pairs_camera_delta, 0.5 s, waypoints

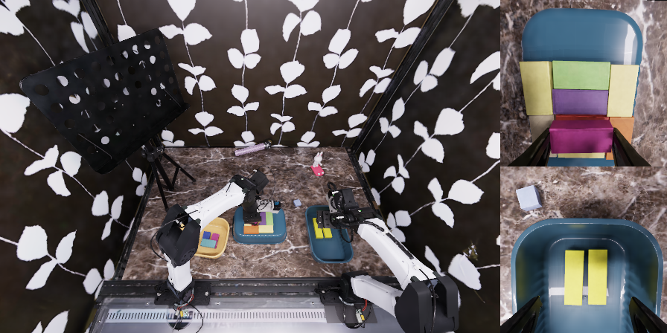R 327 229 852, -4 30 95, 100 2 4, 85. L 22 210 849, 21 60 77, 1 78 -62, 61. Camera 899, 2 -62 -78

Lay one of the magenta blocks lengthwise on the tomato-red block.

R: position x=+0 y=+0 z=+0 rotation rx=-0.2 ry=-0.2 rz=+0.2 grip=-1 | L: position x=+0 y=+4 z=+4 rotation rx=-0.3 ry=+0.0 rz=+0.6 grip=-10
